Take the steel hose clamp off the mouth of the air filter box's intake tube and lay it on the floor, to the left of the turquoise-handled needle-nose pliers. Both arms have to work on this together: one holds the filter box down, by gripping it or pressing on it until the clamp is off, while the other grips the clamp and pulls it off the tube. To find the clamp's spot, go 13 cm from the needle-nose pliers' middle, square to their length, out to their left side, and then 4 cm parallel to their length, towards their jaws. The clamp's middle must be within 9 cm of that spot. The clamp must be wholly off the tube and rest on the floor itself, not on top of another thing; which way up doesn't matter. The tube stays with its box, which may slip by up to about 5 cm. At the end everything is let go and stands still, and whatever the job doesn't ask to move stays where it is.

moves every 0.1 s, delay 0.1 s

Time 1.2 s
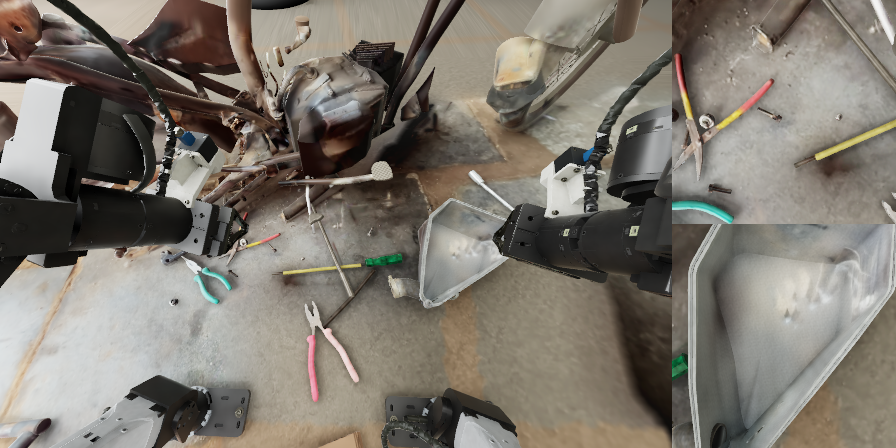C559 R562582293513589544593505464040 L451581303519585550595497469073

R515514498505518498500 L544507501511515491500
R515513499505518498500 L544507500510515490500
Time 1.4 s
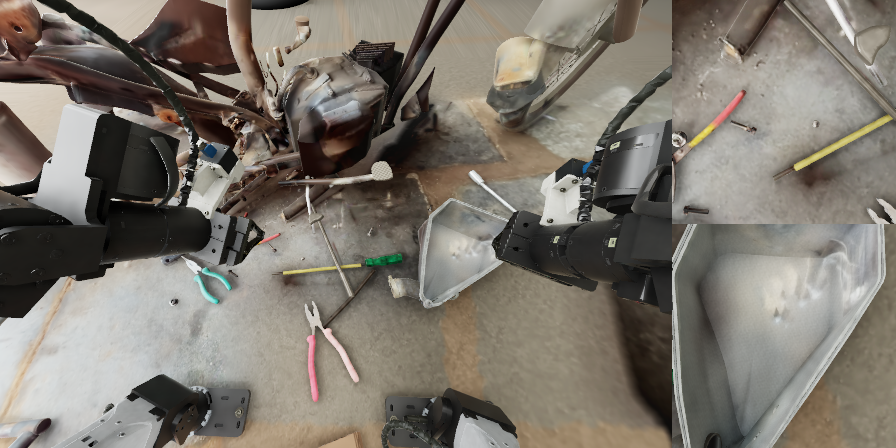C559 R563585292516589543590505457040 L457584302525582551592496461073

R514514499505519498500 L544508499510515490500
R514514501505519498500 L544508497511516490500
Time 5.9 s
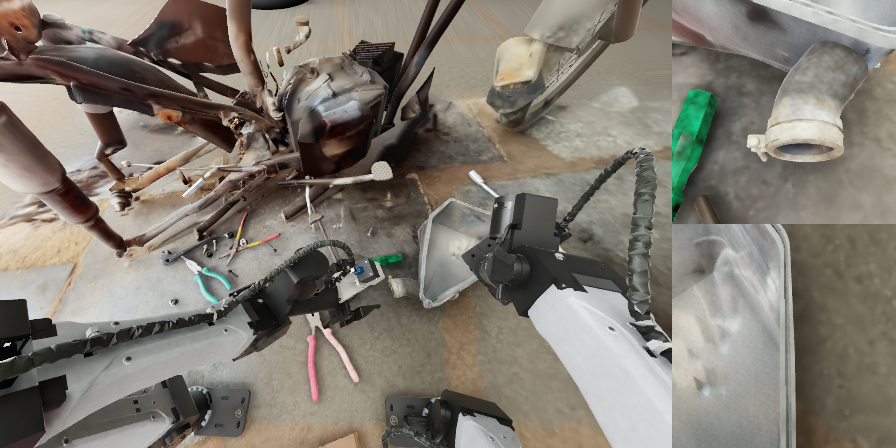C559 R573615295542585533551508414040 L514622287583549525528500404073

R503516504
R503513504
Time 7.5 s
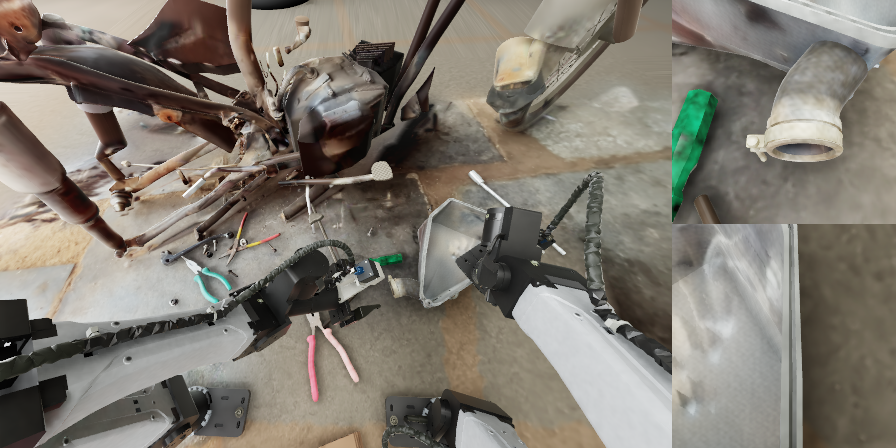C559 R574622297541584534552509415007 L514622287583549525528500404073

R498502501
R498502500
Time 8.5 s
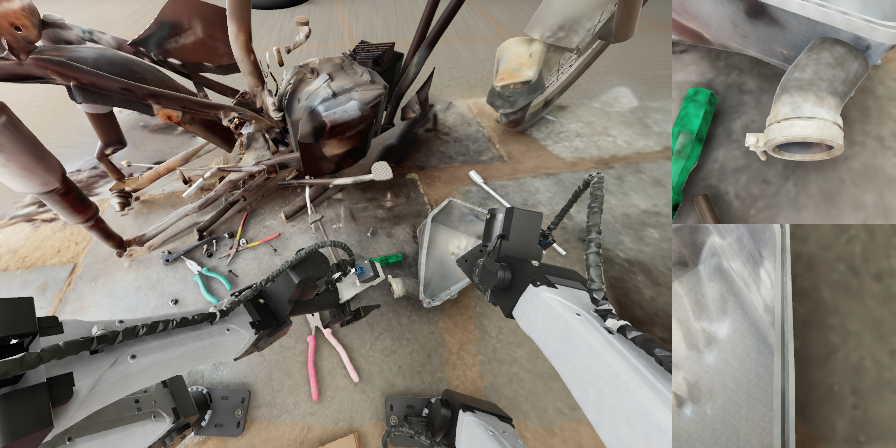C559 R574623297541584534552509415005 L515624287583551524528500404073

L540506510502502497500
L535497511503501495500
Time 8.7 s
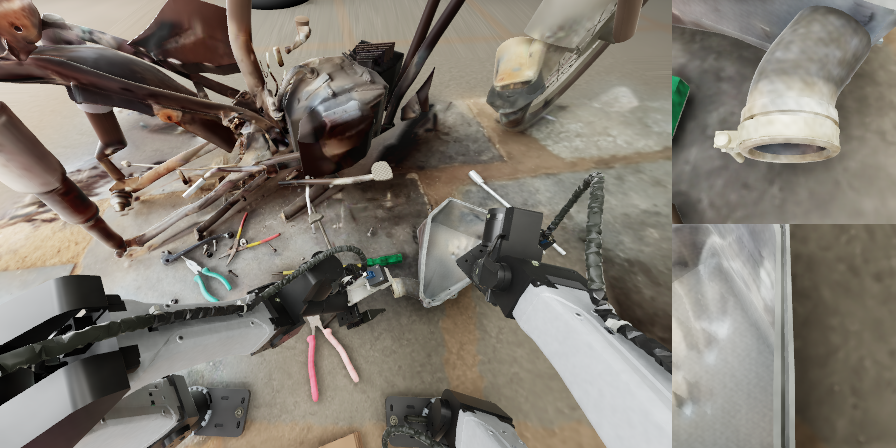C559 R574623297541584534552509415005 L519629287582554522526499403073

L527493510503501495500
L517490507502500496495
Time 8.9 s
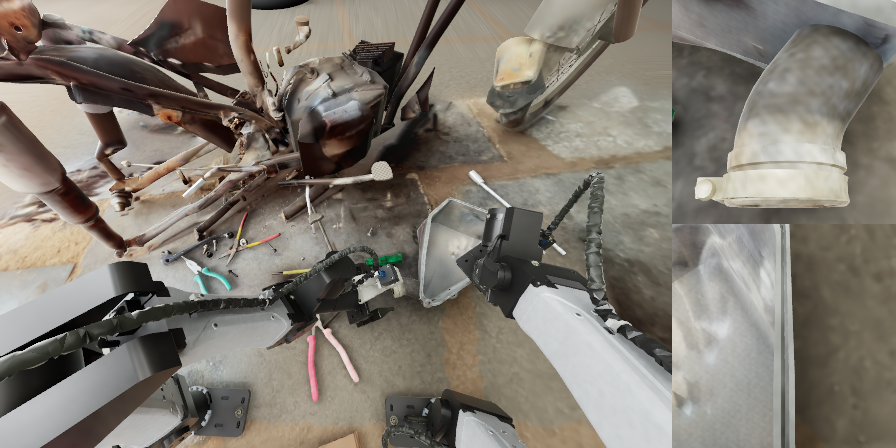C559 R574623297541584534552509415005 L524631288582553521525500403073

L512489505502500496495
L509490504501500497493
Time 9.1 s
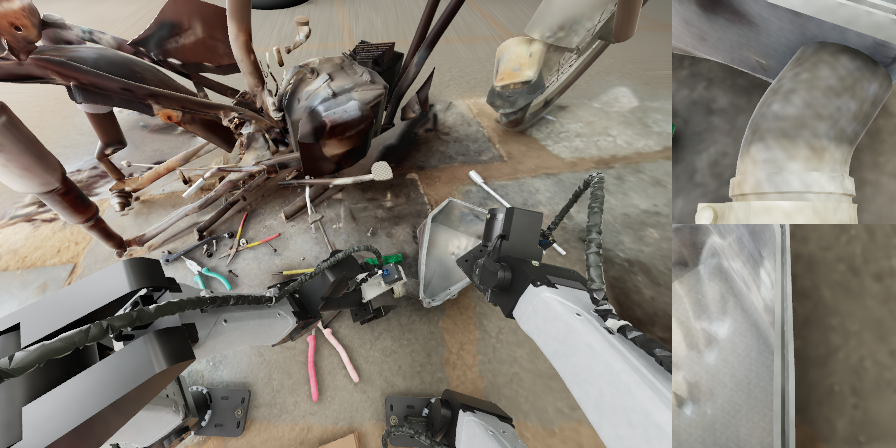C559 R574623297541584534552509415005 L525631289583552521525500403070

L508491503501500497495
L508492503
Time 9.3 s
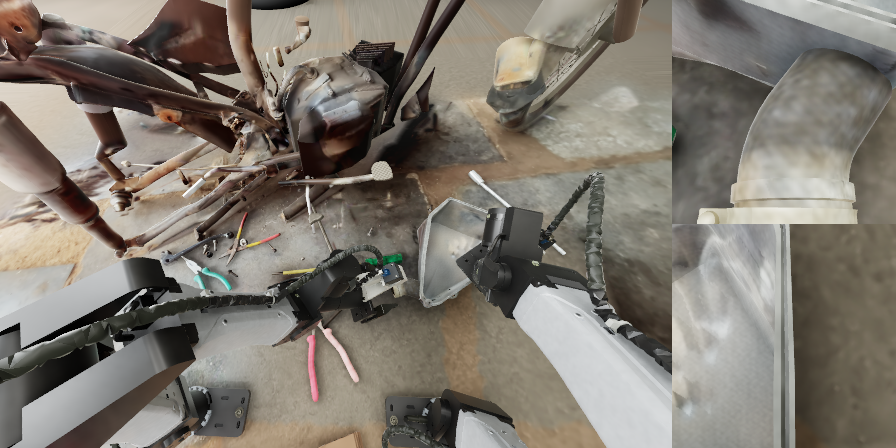C559 R574623297541584534552509415005 L525631289583552522525500403066

L508492503
L507493503
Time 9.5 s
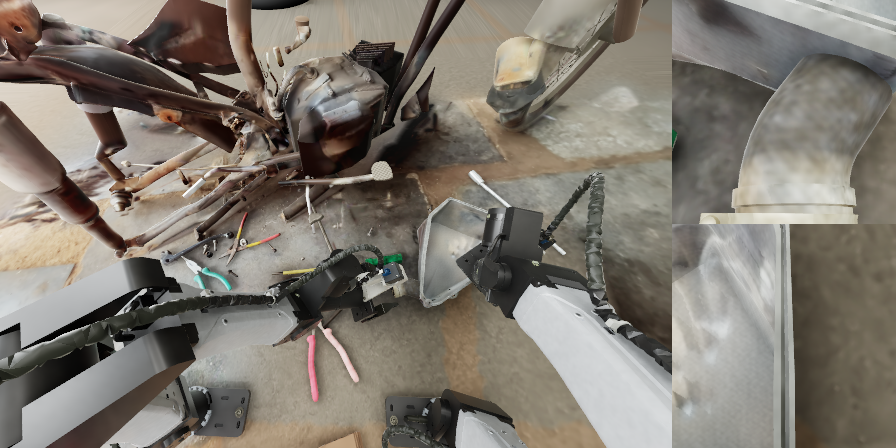C559 R574623297541584534552509415005 L526630289583551522525501403064

L504496501
L501499500500500499495
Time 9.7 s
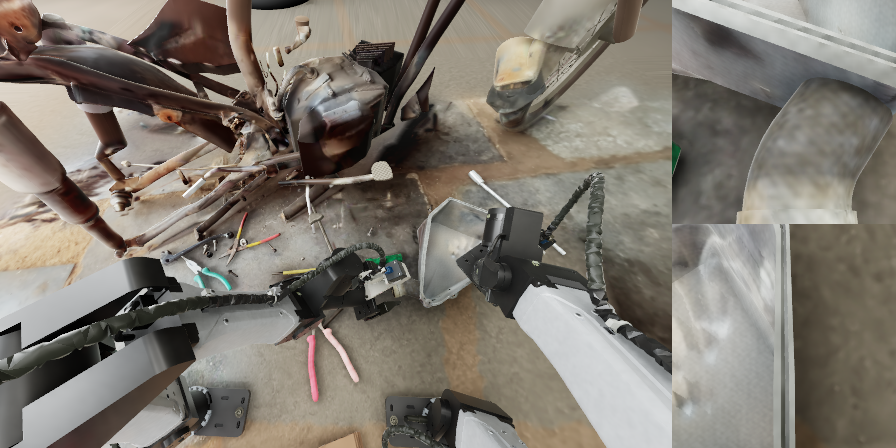C559 R574623297541584534552509415005 L527629290584550522525501403064

L500500500500500500495
L499501500500500500493
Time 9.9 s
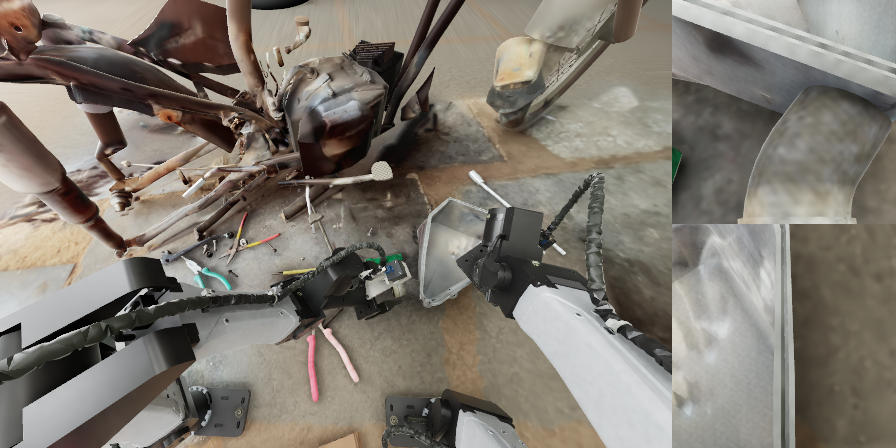C559 R574623297541584534552509415005 L527628290584549522525501403061

L499501500500500500493
L499501500500500500493
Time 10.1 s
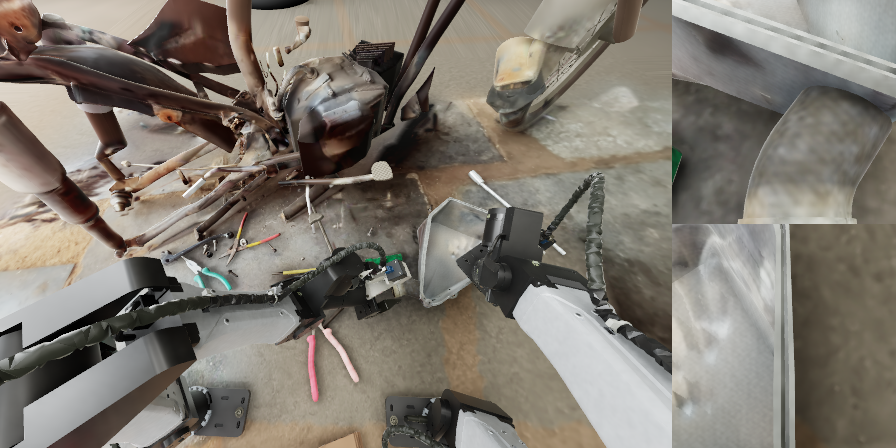C559 R574623297541584534552509415005 L527628290584549522525501403057

L499501499500500500493
L500500499499501500493
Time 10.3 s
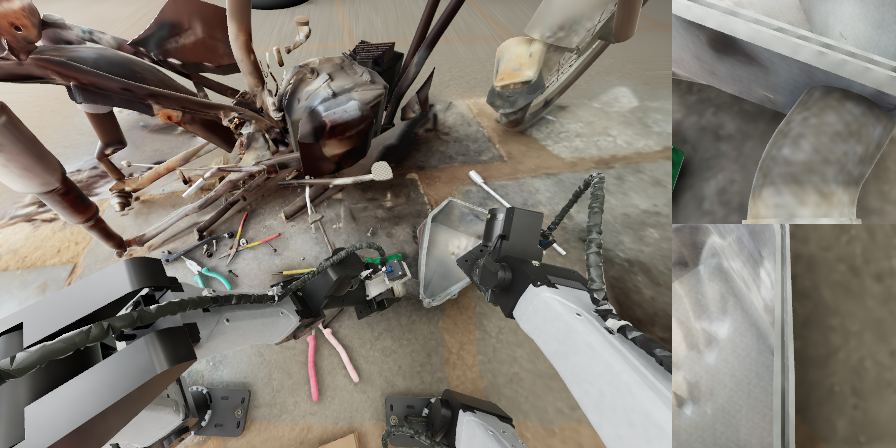C559 R574623297541584534552509415005 L527628290584549523526501403052

L500500498499501500493
L500500498499501500493
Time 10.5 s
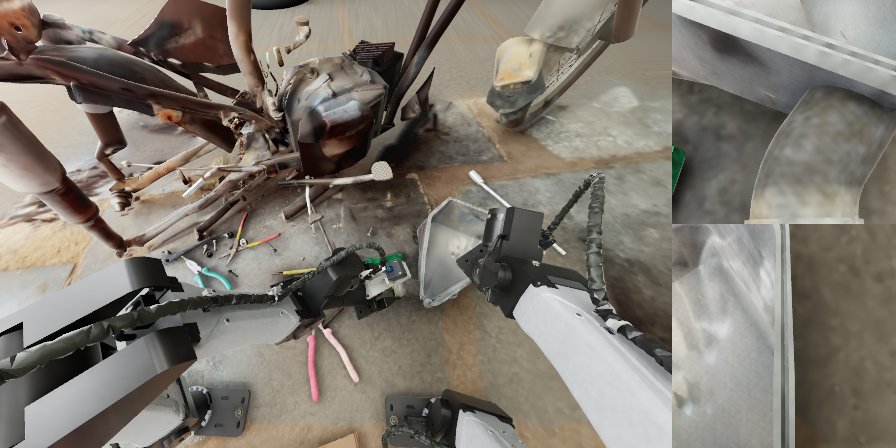C559 R574623297541584534552509415005 L527628290584549523526501403050

L500501498499501500495
L500501498499501500506
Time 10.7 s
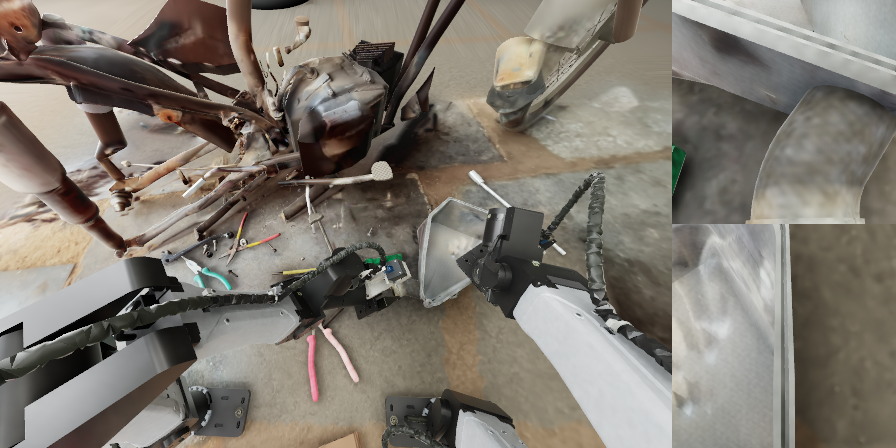C559 R574623297541584534552509415005 L527628290584549523526501403049

L495500497
L491500496
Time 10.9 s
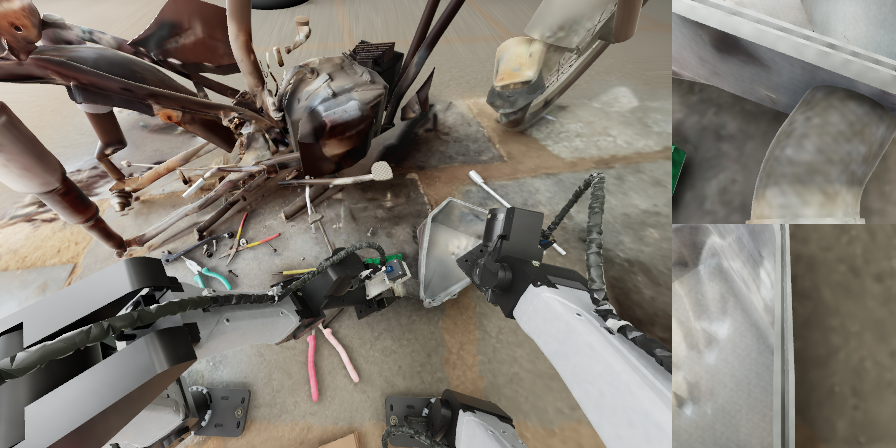C559 R574623297541584534552509415005 L527628290584549523526501403049

L487499495
L484498492
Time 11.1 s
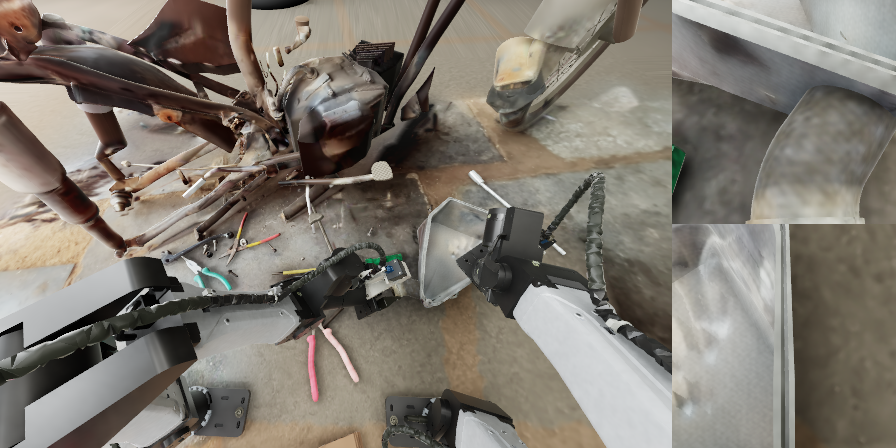C559 R574623297541584534552509415005 L527628290584549523526501403049

L478497491
L474496491
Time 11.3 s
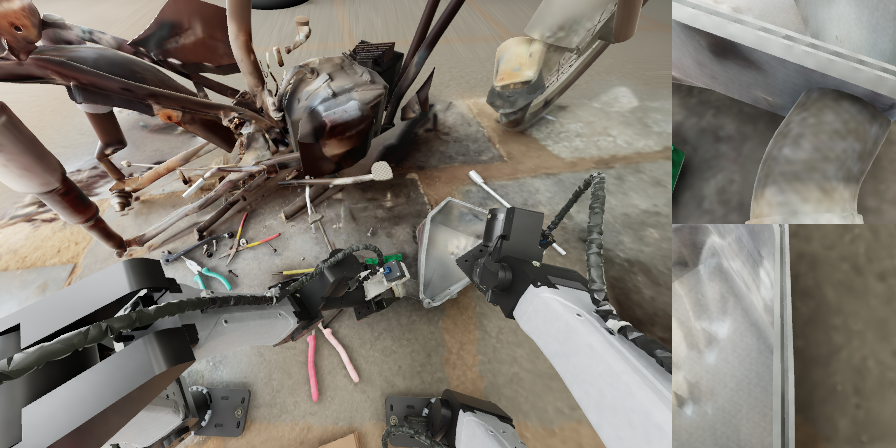C559 R574623297540585535553510416005 L527628289585548523525501403049

R502501499 L471494491
R507501497498503497496 L471494492499501503500
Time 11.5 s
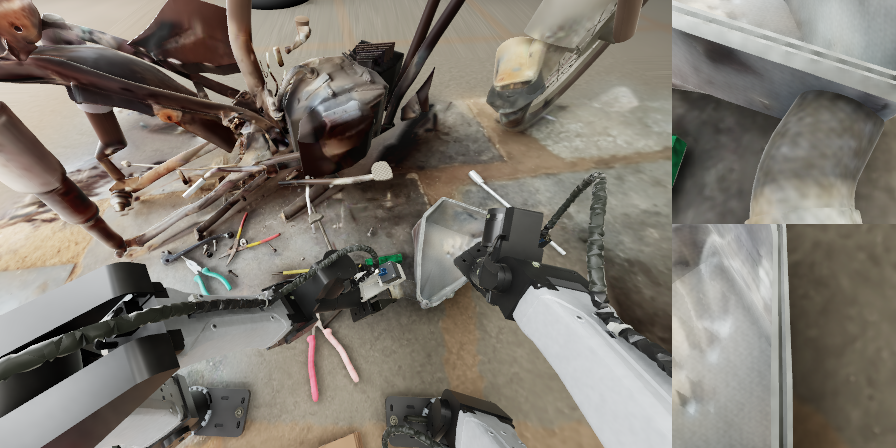C559 R571622298536586537555512417005 L524627289585547523525501403049

R512502496498505495496 L473495493499501503500
R515502494497506494496 L470495493499501504500
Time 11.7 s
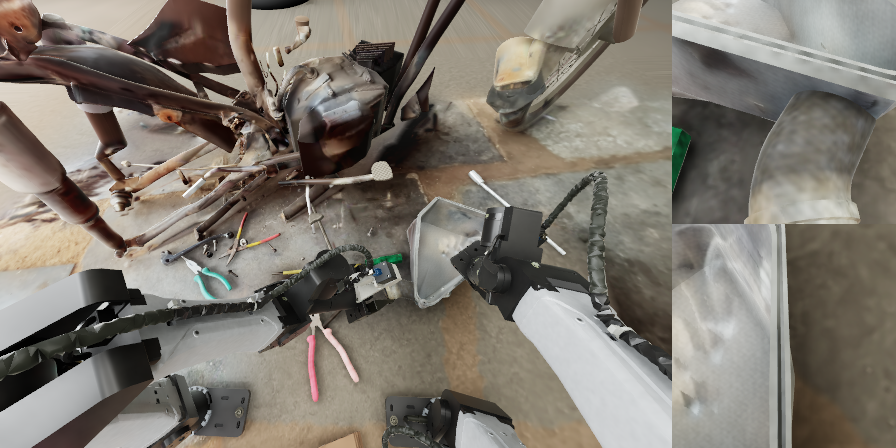C559 R570622298534586539556515419005 L522625288585547522525500403049

R515503493496506493496 L469490493
R512502491496505494496 L480488495
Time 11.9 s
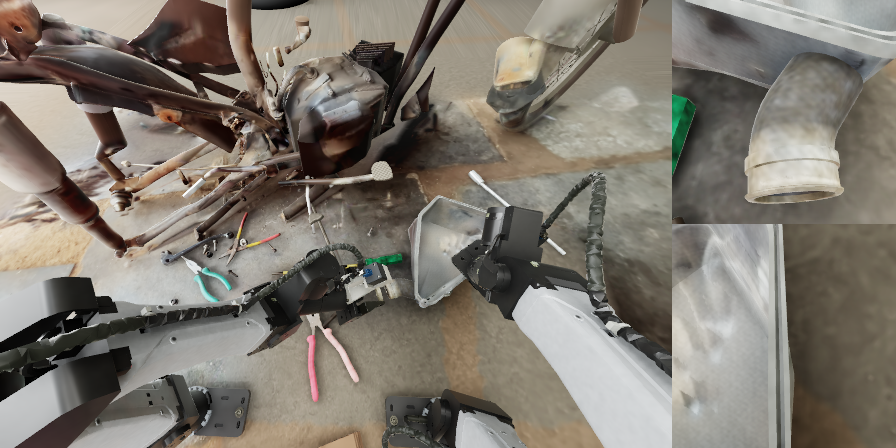C559 R571622299535585539556515418005 L517625287584549521525499403049

R511501490496505495496 L487494496
R510501490496505495496 L491503497
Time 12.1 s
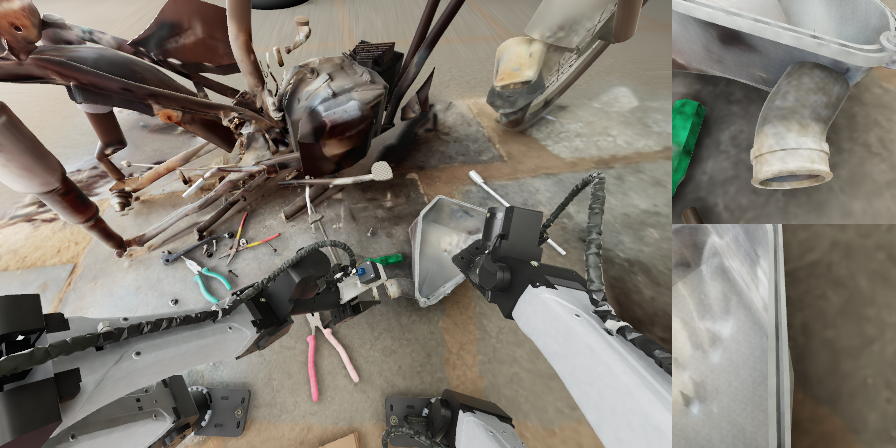C559 R571623299535585539555515418005 L515621286585548521525500403049

R510501491496505495496 L492506497
R509501491496504495496 L493504499
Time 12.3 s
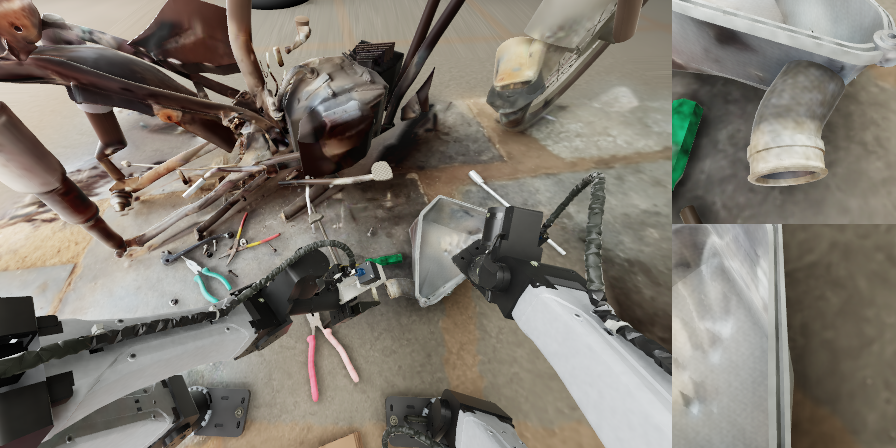C559 R571623299536585539555515418005 L515622286585548521524499403049

R509501491496504495496 L494501500
R508501491496504496496 L497498501
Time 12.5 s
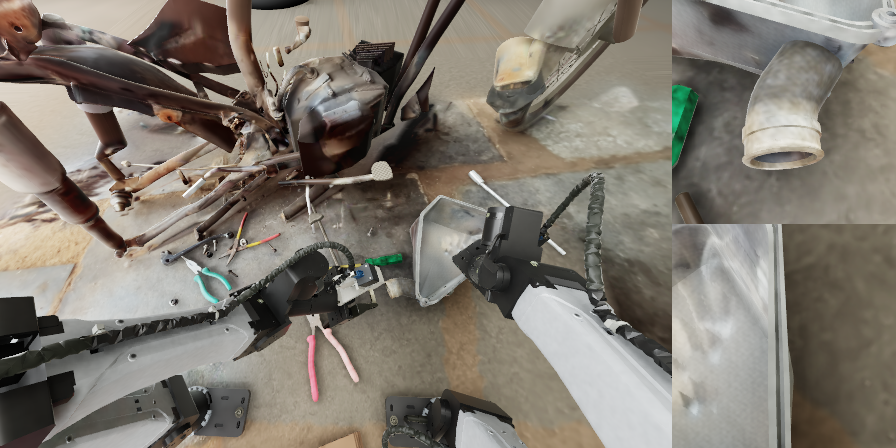C559 R572623299536585539555514418005 L514623285584550520524499403049

R508501491496504496496 L499497501
R507501491496503496496
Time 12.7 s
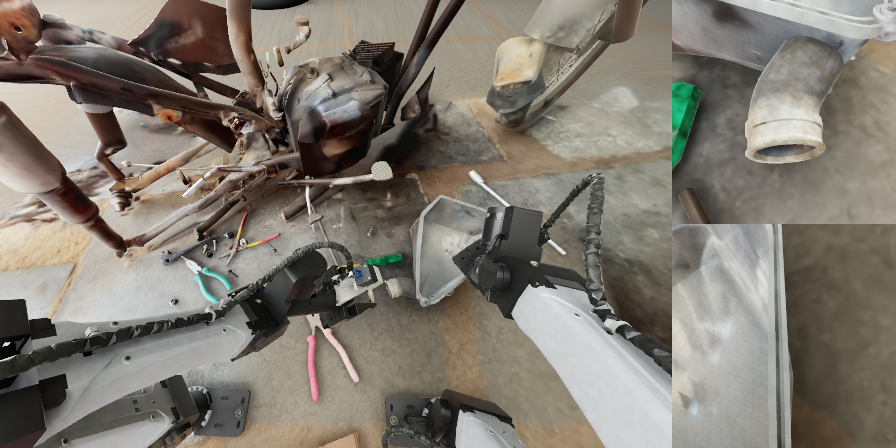C559 R572623299537585538554514417005 L513623285584550521524500403049

R506501492496502497496
R504501493497502498496
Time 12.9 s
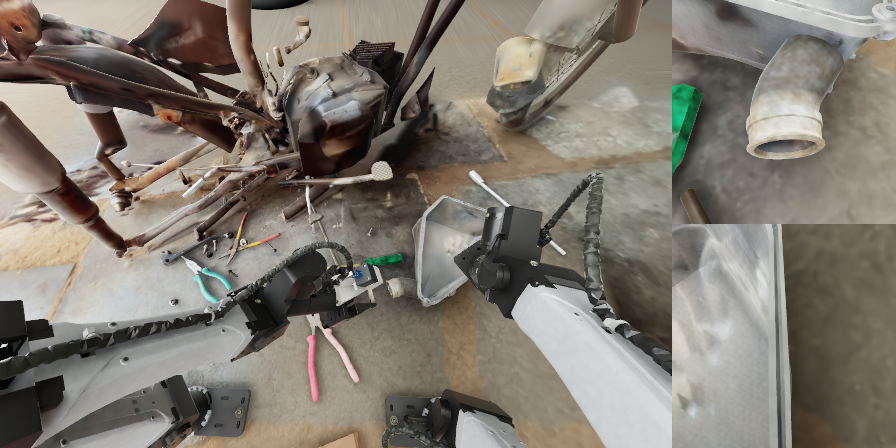C559 R573622299539584537553512416005 L513623285584550521524500403049

R502501495
R500501497
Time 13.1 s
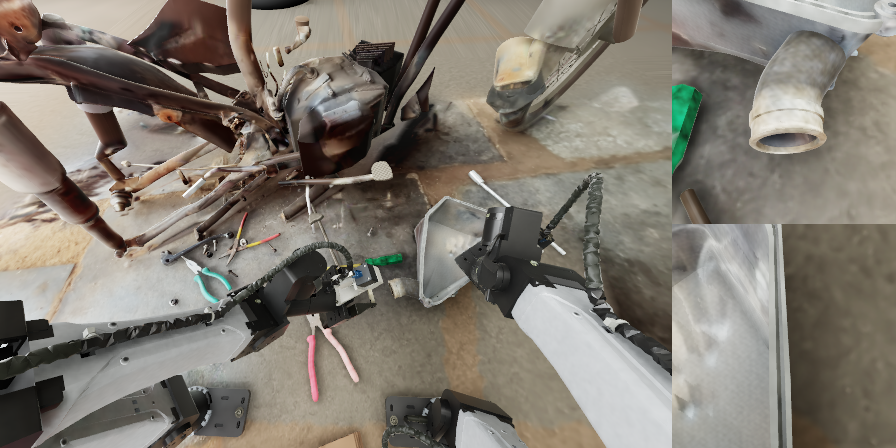C559 R574622298541584536552511415005 L513623285584550521524500403049

R499501498
R498501499
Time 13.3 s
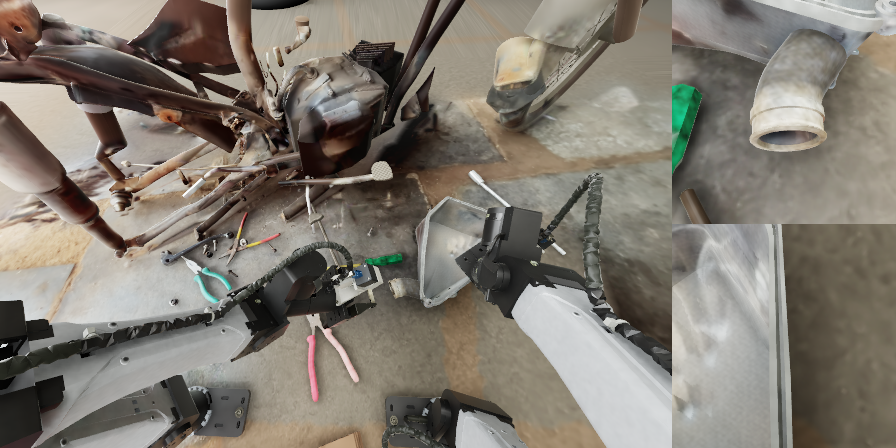C559 R574622298541584535552510415005 L513623285584550521524500403049

R498501499
R498501499499499501531 L488491499498497503500
R498501499499499501531 L476483496496495506500
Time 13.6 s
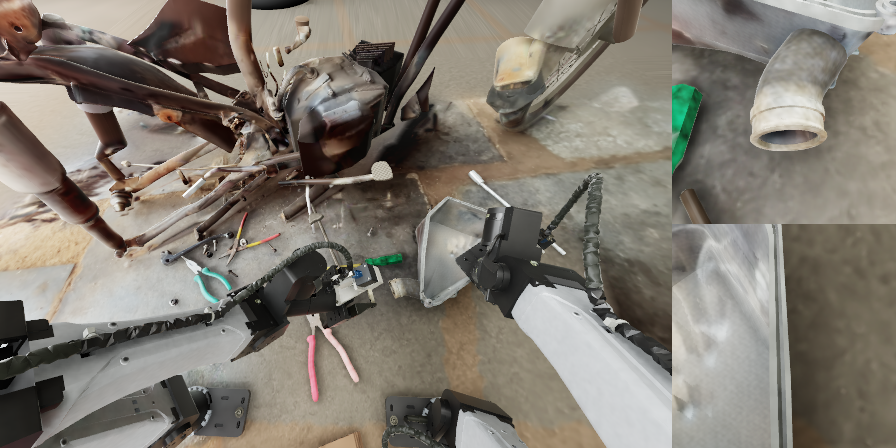C559 R574623297542584534551509415009 L513623285584550521524500403049

R498500501500499501522 L475483496496495506500
R497494511505497501500 L469488495493494510500
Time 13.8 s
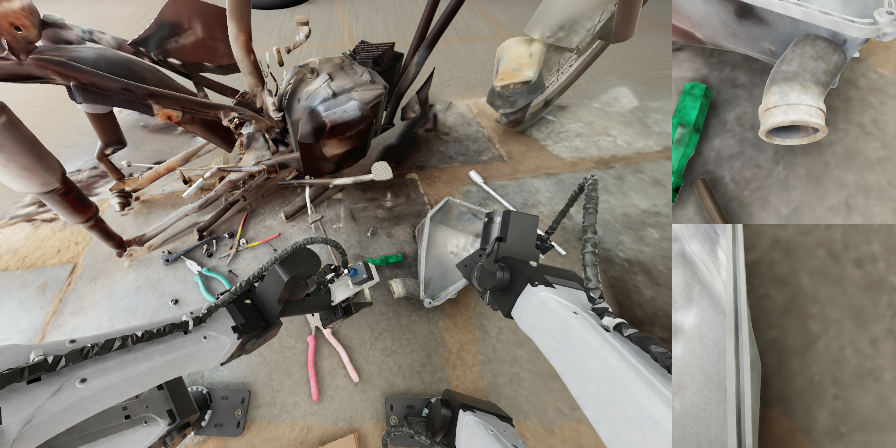C559 R575625294542586529550505414034 L510617285583550523526501404049

R497493513506497501500 L463500494489493516500
R498493512506498501500 L462502494488493517500
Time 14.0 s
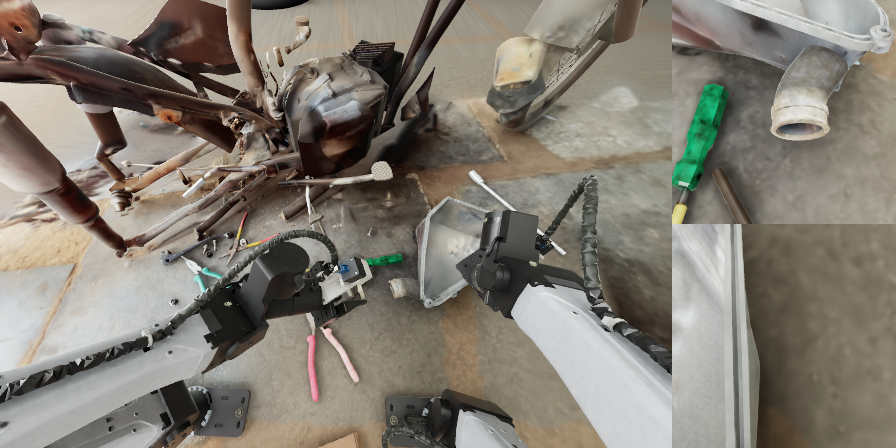C559 R575625294542586529550504414034 L505614285581553525529500404049

R498486511506498501500 L460494496489492517500
R499479510505498501500 L458494495488492517500
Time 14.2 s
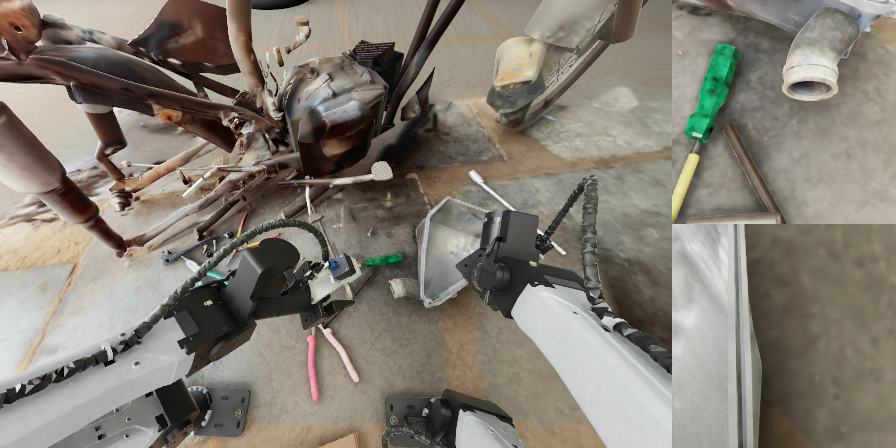C559 R574625294542586529551505414034 L499613285576560526534498406049

R500475508505498501500 L459497494488493517500
R501466506504499500500 L457499493487493518500
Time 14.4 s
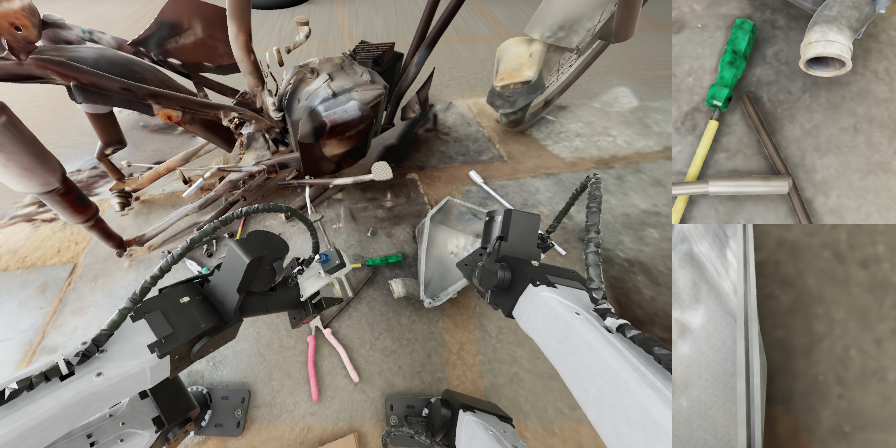C559 R574623295541586531551506414034 L493611285571565527539496408049

R502462502 L454500492487493518500
R502464499 L457499492488493517500
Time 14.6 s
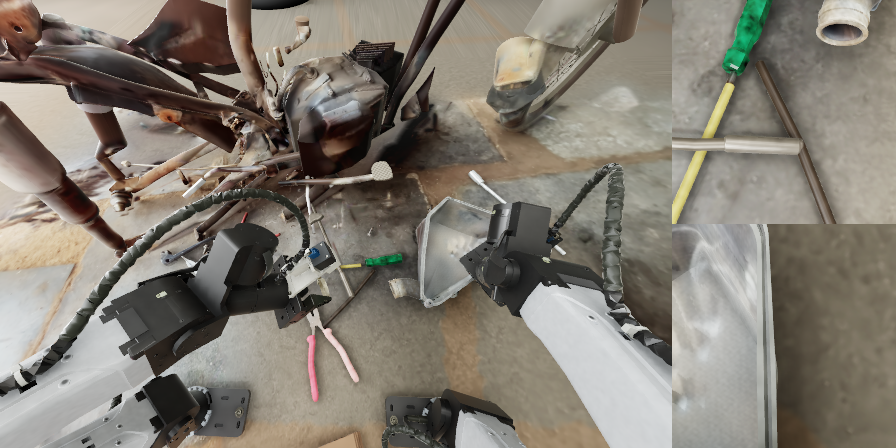C559 R575618296541585533552508415034 L487610285564572526543495410049

R504463496 L455498491488493517500
R504464493 L454497490488493517500
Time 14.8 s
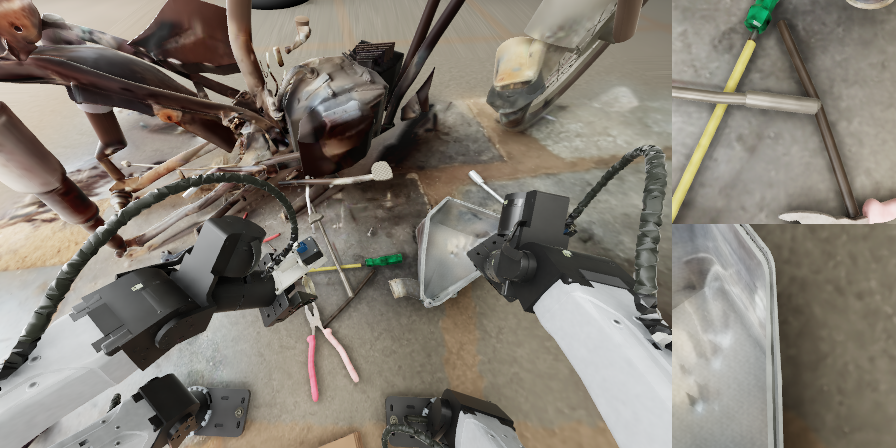C559 R576612296542584534551508415034 L480610285558578526548494412049

R503467493 L457497491489494516500
R504469493 L456497490488494516500
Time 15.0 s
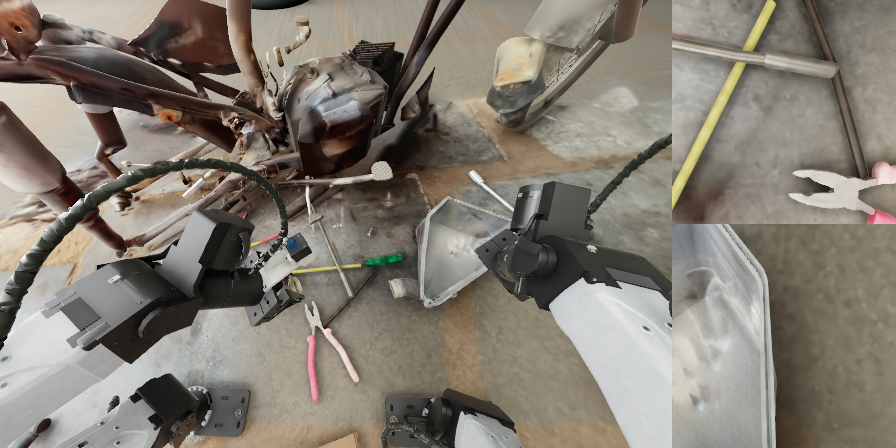C559 R577607295542584533551508414034 L473609285550583525553493415049

R504473492 L455498490488494516500
R504476493 L458498491488494515500
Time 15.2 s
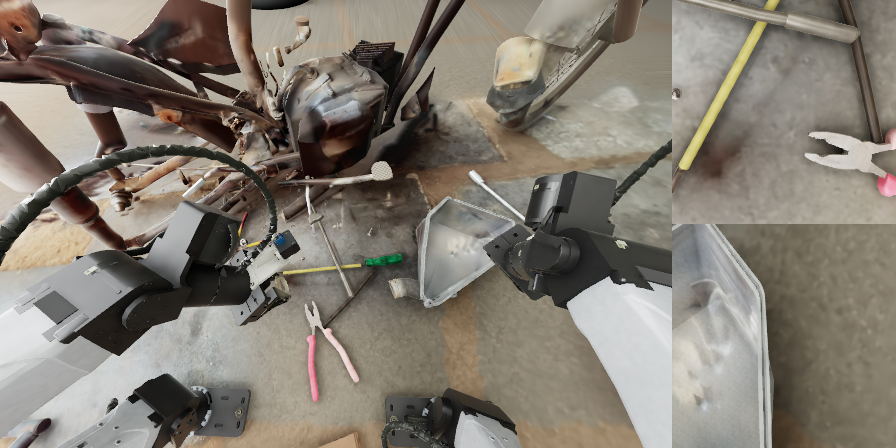C559 R578603294542584533551508414034 L467608284544587523557494418049

R501482496 L456500491488494516500
R498488499501497501500 L455501490486494516500
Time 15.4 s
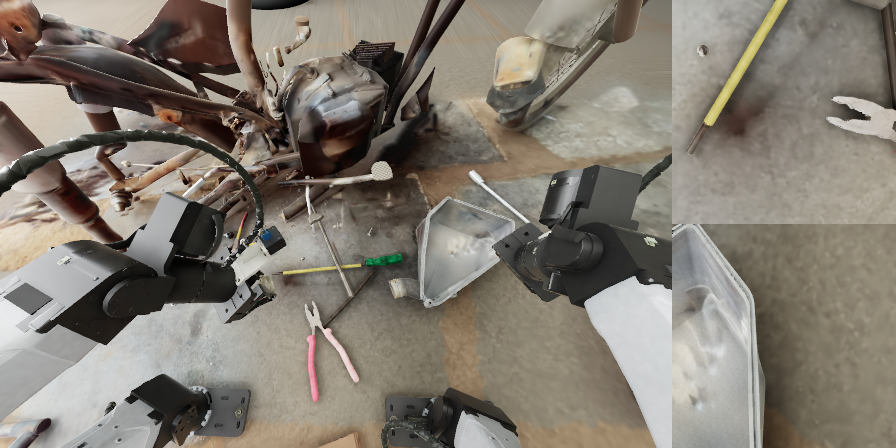C559 R579600293542585532550507414034 L460608284537590522561494421049

R497492500502498501500 L458501491487495515500
R498492502502498501500 L457500490487495515500
